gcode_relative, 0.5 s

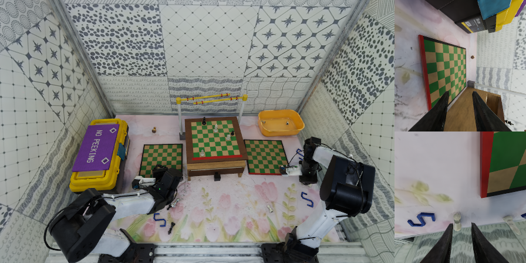R 297 -467 33, -4 -28 -96, 97 -25 4, 30. L 310 215 93, 82 31 -47, 51 -3 86, 40. Camera -99 49 879, 63 -1 -78, 0 -100 1

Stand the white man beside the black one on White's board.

T1 G91 G1 X-2.9 Y0.4 Z-3.7 A0.1 B0.3 C0.1 S29.7
T2 G91 G1 X0.0 Y0.0 Z0.0 A0.0 B0.0 C0.0 S39.8
